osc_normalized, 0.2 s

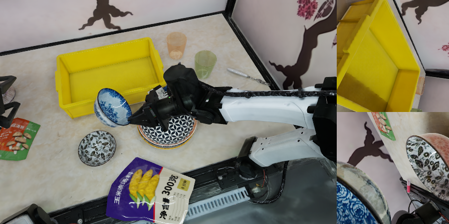R 196 -2 161, 17 90 -40, -47 -28 -84, 4. L 314 278 243, 77 -46 -45, 29 -38 88, 75. Camera -112 -12 711, 48 -15 -87, -29 -96 0

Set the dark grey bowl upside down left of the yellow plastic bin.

[0.025, -0.041, 0.067, 0.148, -0.088, 0.034, 1.00, -0.103, -0.094, 0.044, -0.100, -0.042, -0.076, -0.65]
